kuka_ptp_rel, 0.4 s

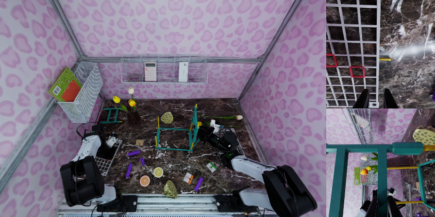R joints 17 77 23 53 -30 91, 331 -113 213, 68 73 -3, -4 0 -100, 12. L joints 20 85 53 -57 0 34, 226 384 61, -1 0 -100, -24 -97 0, 20. Camera -81 59 886, 63 1 -77, 0 -100 -1

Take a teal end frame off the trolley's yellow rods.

R: PTP_REL {A1 0.06, A2 -4.94, A3 3.99, A4 -7.13, A5 0.39, A6 0.15}
R: GRIP(0.0)
L: GRIP(19.5)
